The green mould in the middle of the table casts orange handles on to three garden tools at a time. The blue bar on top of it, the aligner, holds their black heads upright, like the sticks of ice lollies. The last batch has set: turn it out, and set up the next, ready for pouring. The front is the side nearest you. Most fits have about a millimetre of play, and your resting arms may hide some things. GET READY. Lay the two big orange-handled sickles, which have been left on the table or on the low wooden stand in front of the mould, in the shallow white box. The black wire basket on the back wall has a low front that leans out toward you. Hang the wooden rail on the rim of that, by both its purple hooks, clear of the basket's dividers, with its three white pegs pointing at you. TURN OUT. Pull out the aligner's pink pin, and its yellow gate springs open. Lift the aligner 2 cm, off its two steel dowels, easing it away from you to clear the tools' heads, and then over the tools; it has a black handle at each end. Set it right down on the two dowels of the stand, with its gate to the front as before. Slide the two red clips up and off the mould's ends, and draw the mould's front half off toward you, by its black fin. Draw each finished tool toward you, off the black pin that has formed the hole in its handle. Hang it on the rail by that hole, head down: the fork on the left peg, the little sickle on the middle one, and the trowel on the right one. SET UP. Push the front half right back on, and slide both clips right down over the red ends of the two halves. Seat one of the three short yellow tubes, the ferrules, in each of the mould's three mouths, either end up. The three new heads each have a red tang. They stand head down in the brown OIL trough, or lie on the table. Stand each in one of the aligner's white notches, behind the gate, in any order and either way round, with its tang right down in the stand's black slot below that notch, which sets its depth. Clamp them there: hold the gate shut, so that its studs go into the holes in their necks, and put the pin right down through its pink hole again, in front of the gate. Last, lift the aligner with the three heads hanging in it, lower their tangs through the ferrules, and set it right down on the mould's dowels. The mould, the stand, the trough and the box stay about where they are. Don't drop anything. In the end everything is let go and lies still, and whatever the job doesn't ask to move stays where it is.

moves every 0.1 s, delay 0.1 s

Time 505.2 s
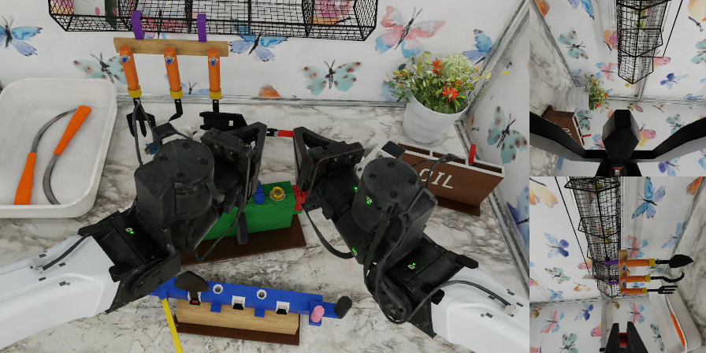C553 R523602348460507591496600491008 L510601348548510587504400509012

L500500500500500500489
L500500500500500500489
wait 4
R500500500500500500516
R500500500500500500516
R500500500500500500513
hold
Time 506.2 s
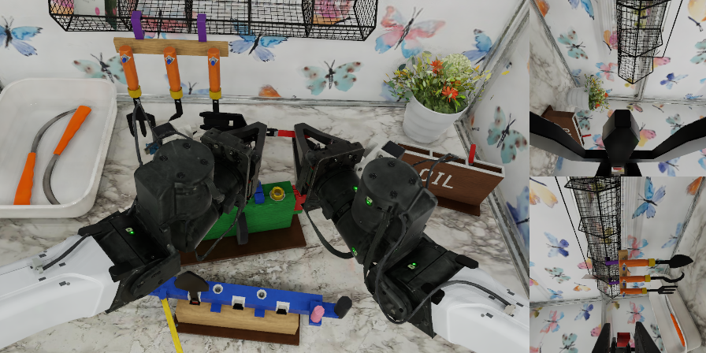C553 R523602348460507591496600491022 L510601348548510587504400509012

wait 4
R504500492
R507500483
R511501474 L499503496500500504490
R514508470 L499508491500500509490
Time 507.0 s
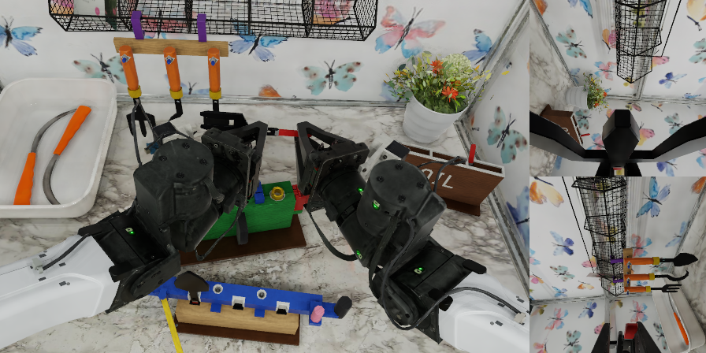C553 R524599346459504591495600493023 L510600348549509587503400508012

R517514483496501494500 L497514484501500517490
R520525497493503488500 L495515478503500523490
R525536509491503479500 L494511473504501525490
R531541513489502473500 L492506472506501526490
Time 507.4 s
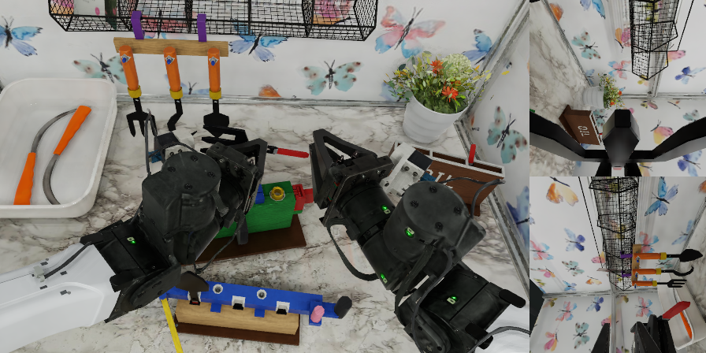C553 R529596340459502591495600496023 L511607344548517586517402510012

R534538512490501471500 L491506473506501527490
R532532509491499470500 L490510474506500528490
R530529508491498470500 L490513474505500529490
R530530508491497470500 L489514474505500530490
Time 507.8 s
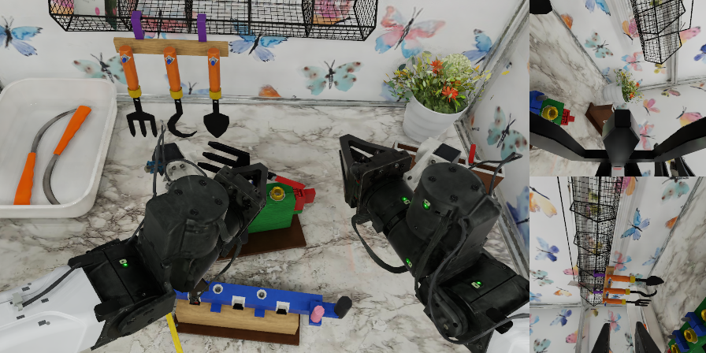C553 R540603344466517593519598490023 L510610336546525585540408505012

R531531509490497470500 L488513475506500530490
R532532509490498470500 L487513475506499529490
R532533509489498470500 L486513475506499529490
R532535510489498470500 L486513475506499530490
